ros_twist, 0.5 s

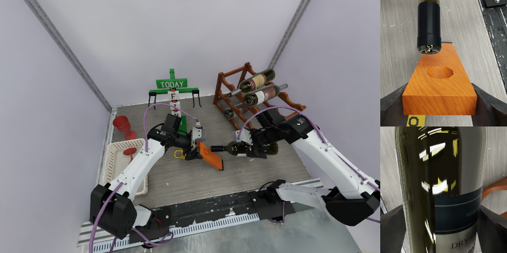R 202 -208 205, 16 37 -91, 98 -16 11, 74. L 228 16 206, -19 -88 -44, -98 20 3, 62. Camera -27 107 824, 53 -8 -84, -17 -99 -1

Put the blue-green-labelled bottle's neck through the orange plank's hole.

right_twist: {linear: {x: -0.001, y: -0.001, z: 0.000}, angular: {x: 0.00, y: 0.00, z: 0.00}}
right_gripper: {position: 0.058}
left_twist: {linear: {x: 0.000, y: 0.000, z: 0.000}, angular: {x: 0.00, y: 0.00, z: 0.00}}
left_gripper: {position: 0.040}
